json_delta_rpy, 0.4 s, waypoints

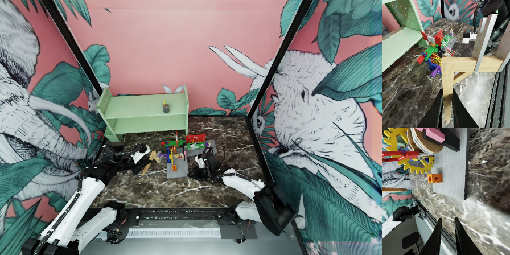R 198 -63 74, 13 71 -70, 3 -70 -71, 20. L 228 156 208, 44 -68 -58, -84 -54 -1, 14. Camera -106 -46 891, 63 -2 -77, -1 -100 2

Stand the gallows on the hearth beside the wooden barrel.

{"right": {"position": {"x": 0.2, "y": -0.1, "z": -0.1}}, "left": {"position": {"x": 8.5, "y": -63.9, "z": 24.7}, "rotation": {"roll": -14.5, "pitch": -8.5, "yaw": -8.5}, "grip": 0.00}}
